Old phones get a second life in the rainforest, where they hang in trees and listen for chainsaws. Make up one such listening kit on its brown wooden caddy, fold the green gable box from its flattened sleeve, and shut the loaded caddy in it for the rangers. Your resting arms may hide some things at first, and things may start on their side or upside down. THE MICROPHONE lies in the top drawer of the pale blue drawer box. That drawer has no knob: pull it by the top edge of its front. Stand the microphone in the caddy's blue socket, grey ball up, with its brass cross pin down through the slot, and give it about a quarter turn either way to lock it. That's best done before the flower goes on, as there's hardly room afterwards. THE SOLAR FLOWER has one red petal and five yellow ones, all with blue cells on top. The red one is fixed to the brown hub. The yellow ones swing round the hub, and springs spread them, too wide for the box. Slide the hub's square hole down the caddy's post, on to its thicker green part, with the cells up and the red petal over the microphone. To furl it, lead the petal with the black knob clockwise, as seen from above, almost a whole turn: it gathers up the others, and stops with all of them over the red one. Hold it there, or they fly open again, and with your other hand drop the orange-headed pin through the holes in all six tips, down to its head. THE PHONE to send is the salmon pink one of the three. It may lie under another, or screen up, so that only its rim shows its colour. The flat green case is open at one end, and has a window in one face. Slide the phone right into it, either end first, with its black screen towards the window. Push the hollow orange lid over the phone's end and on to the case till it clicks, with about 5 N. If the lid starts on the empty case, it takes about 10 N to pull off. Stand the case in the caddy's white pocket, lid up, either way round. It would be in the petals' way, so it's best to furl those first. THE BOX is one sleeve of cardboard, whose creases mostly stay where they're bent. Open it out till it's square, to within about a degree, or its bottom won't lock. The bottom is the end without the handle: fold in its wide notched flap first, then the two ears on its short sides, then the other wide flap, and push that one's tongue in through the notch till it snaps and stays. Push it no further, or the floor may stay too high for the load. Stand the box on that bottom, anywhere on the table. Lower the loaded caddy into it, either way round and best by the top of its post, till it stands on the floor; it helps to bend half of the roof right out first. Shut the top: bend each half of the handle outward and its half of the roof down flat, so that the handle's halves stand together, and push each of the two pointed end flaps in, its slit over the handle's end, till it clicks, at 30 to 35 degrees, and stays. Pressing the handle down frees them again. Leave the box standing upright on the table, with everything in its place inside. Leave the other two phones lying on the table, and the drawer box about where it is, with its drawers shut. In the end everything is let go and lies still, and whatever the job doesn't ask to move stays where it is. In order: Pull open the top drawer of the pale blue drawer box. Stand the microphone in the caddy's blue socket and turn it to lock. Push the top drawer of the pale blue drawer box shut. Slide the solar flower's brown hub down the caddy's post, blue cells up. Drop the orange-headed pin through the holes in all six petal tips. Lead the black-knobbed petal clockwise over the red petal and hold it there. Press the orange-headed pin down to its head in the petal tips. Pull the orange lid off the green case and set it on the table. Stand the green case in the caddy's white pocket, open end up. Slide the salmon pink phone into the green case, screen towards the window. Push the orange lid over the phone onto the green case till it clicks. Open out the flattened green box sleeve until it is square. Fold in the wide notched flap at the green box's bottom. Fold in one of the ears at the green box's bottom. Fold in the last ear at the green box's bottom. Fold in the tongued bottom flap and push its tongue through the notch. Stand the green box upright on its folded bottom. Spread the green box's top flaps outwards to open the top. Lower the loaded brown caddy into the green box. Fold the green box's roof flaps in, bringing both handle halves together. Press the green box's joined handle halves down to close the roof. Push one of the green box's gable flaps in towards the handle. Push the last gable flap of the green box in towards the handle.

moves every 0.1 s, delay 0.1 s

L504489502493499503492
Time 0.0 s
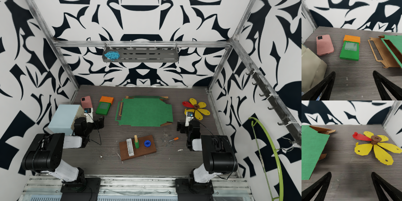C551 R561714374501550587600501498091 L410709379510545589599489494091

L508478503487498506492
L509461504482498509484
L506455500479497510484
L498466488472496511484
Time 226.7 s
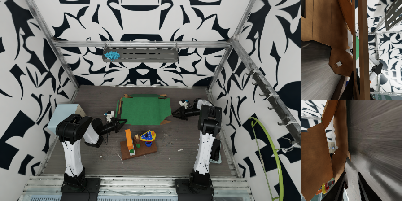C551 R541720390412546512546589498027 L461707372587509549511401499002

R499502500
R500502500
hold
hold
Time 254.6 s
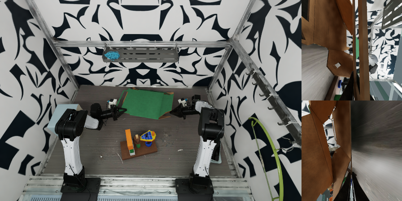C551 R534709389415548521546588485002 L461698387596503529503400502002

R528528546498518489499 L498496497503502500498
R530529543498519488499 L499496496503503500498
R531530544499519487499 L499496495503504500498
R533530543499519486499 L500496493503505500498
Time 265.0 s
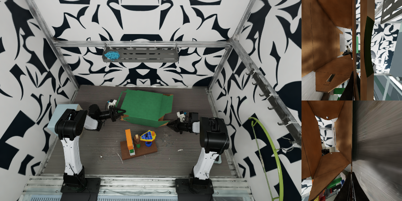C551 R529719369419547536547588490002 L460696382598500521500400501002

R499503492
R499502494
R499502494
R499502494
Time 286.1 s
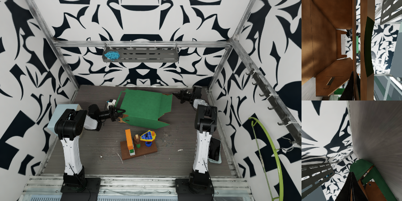C551 R543708433420528553493584446000 L459696383598500522500400501002

R489499500498497502500
R488499501498497502500
R490498500498498502500
R493498499498498502500
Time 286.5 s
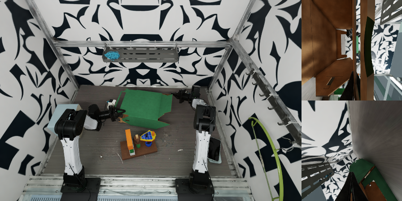C551 R540708433419528552494584445000 L459696383598500522500400501002

R497499499
R498499499
R499498499
R499498499
R499498499
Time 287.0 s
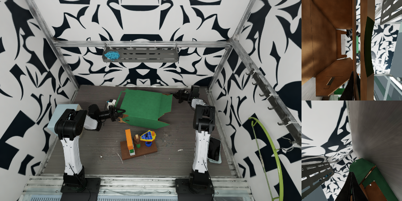C551 R539708433418527551494583445000 L459696383598500522500400501002

hold
hold
hold
hold
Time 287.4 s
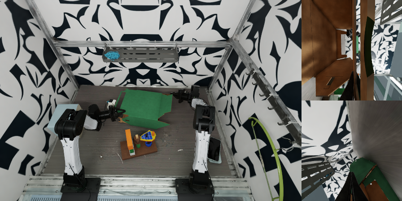C551 R539708433418527550493583444000 L459696383598500522500400501002

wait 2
R498500493
R497500485
R496500475
R496491470
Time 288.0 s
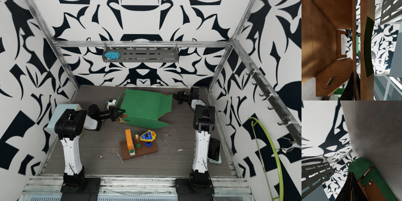C551 R539713430418529549493580441000 L459696383598500522500400501002

R495474473507500499500
R493469475508500499500
R489472477509500498500
R484476478508500498500
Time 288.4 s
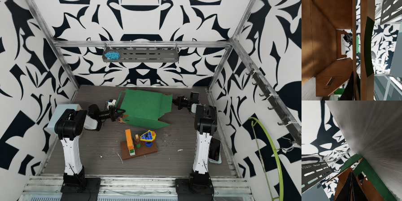C551 R537714420417530548492578439000 L459696383598500522500400501002

R480478481507501498500
R478479484507502498500
R478479490510503503500
R479479495513504508500
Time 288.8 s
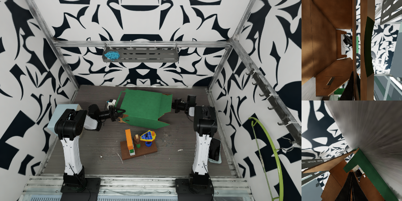C551 R530713412416529546494579439000 L459696383598500522500400501002

R479480500513504508500
R479481504512504507500
R486486506509504504500
R494494504506504502500
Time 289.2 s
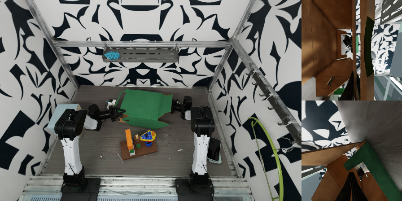C551 R522709411414519548488583446000 L459696383598500522500400501002

R502498503503505501500
R505499502502505500500
R519499500502504499500
R534498498503504499500
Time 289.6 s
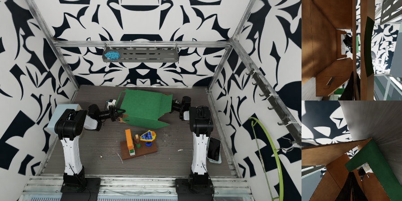C551 R520708411414516548486584447000 L459696383598500522500400501002

R530498497502503499500
R530492485503502498500
R522488470503500497500
R519481459503498497500
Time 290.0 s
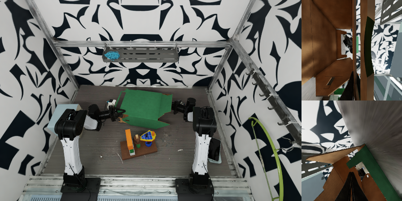C551 R530711410417518552484583446000 L459696383598500522500400501002

R513475471506498497500
R515471473506499498500
R517474469505500498500
R519477459502500499500
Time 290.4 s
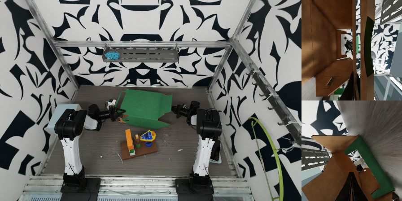C551 R533708400416519552485583446000 L459696383598500522500400501002

R515478470
R511477470503500499500
R508478465
R509477455501500500500
